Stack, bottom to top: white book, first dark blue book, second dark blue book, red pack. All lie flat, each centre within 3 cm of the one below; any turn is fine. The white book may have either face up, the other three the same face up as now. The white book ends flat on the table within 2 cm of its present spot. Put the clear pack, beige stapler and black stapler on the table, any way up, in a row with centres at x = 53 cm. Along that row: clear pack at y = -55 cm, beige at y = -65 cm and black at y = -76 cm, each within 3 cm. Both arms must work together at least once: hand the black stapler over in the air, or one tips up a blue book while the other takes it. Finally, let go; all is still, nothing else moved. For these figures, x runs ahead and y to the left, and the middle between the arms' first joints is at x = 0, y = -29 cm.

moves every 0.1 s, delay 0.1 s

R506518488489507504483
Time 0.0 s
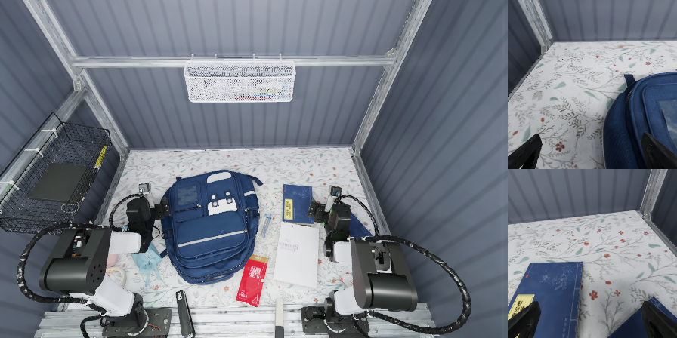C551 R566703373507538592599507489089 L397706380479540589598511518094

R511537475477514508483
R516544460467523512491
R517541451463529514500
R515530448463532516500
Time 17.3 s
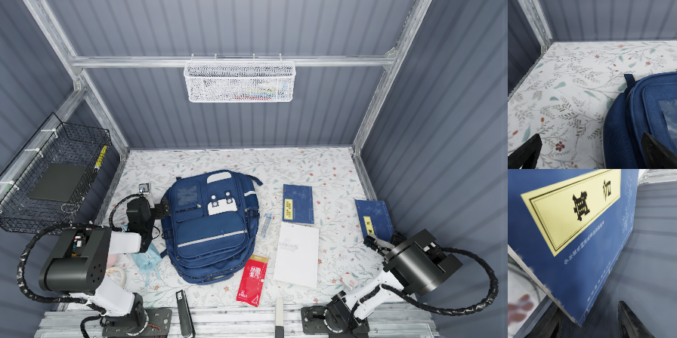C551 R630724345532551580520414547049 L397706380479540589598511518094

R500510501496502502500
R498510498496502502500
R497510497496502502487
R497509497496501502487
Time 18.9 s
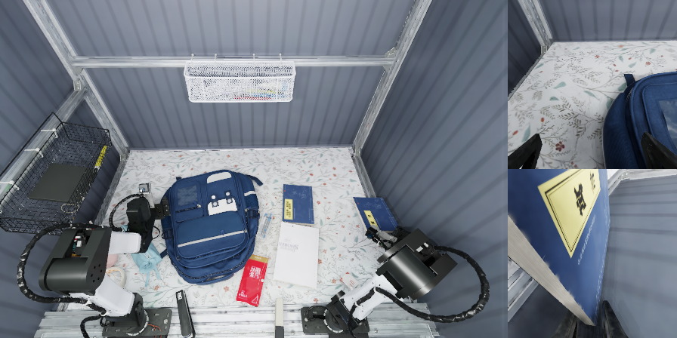C551 R631711348536543583517410539010 L397706380479540589598511518094

R492480503505498498491
R494486502504498499491
R497487501504499499491
R499485502505499498491
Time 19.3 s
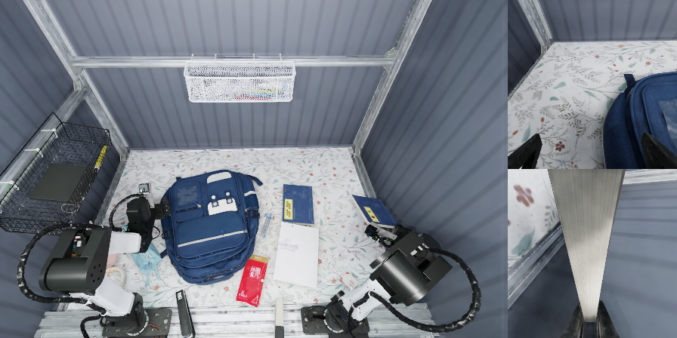C551 R629711348535543583518410539010 L397706380479540589598511518094

R500484502505499498491
R500484503505499498491
R500485503505499498491
R499489502504499498491
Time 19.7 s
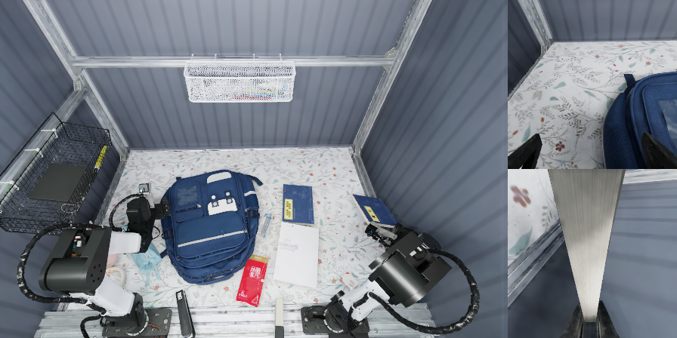C551 R629708348536542584518409538010 L397706380479540589598511518094

R499493502503498499491
R500495502
R501495502
R501496502
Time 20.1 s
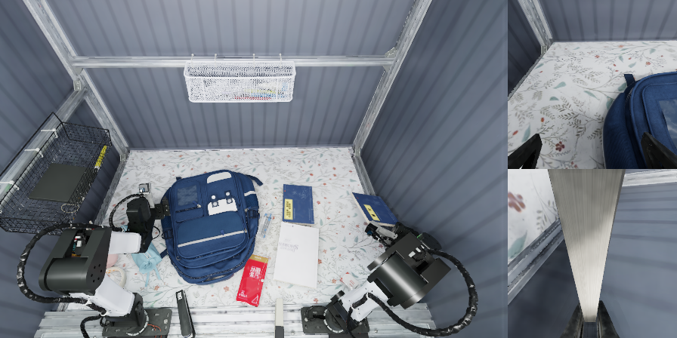C551 R628708349534540585517408536010 L397706380479540589598511518094

R501497501
R502498500
hold
hold
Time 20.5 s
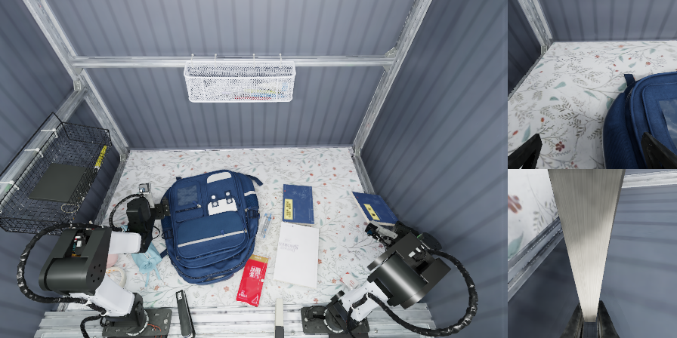C551 R628707349534539586516408536010 L397706380479540589598511518094

hold
R499498500499503500491
R498497499498505501491
R490495502496509501491
R482497504494512502491
R467502510492513503491
R461506511491515503491
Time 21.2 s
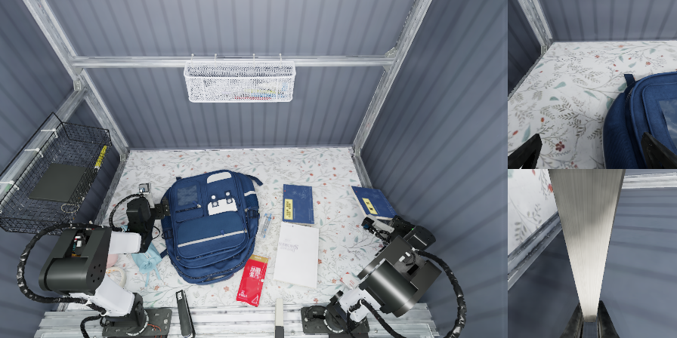C551 R619699355538537585514407535010 L397706380479540589598511518094

R455508510490515502491
R454509506490516501491
R454509497489516499491
R454508490489517498491
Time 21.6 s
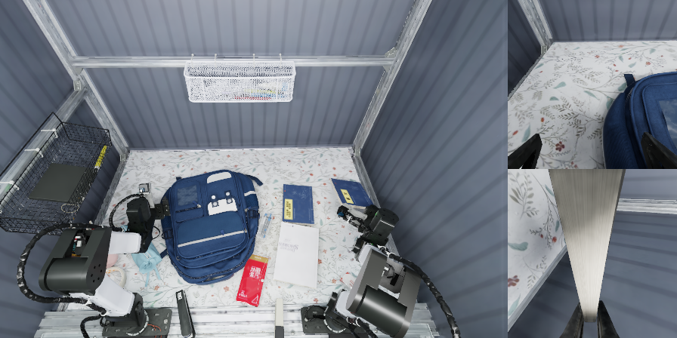C551 R597697363539541582513409539010 L397706380479540589598511518094

R455509479489517497491
R457509472489517495491
R461510461489517494491
R464510454489517492491
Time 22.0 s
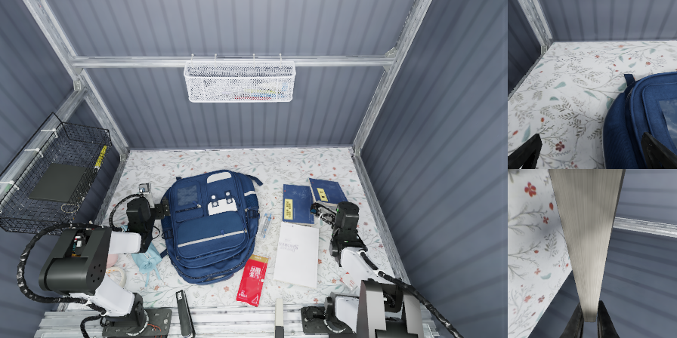C551 R574696360540545580512411544010 L397706380479540589598511518094

R471508446491517491491
R477507442492516489491
R487503441494515488491
R493497442496514487491
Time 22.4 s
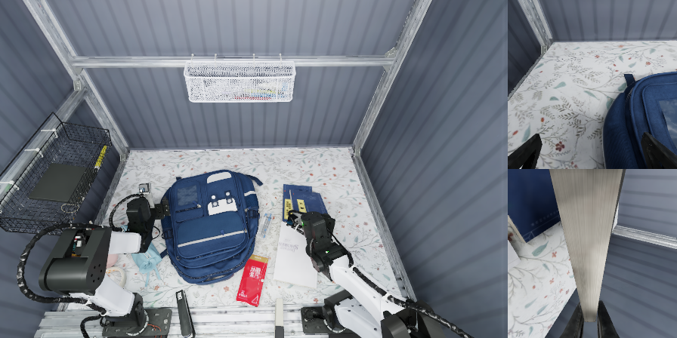C551 R557698346540550577510414550010 L397706380479540589598511518094

R501490446499514489491
R507484449502513489491
R515484451503513489491
R520484453503513488491
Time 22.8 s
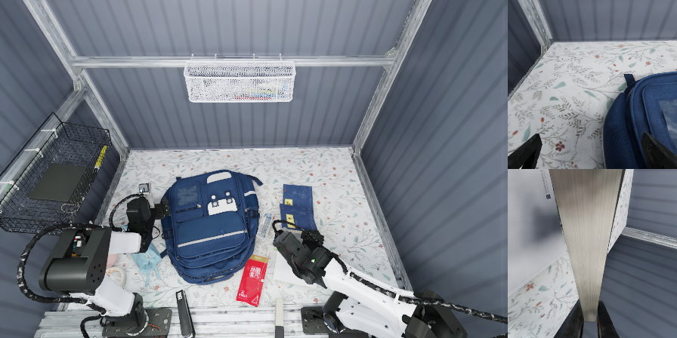C551 R549697333540554575514416553010 L397706380479540589598511518094

R522482455504512487491
R522479459506511487491
R518481464506507487491
R516484469505504488491
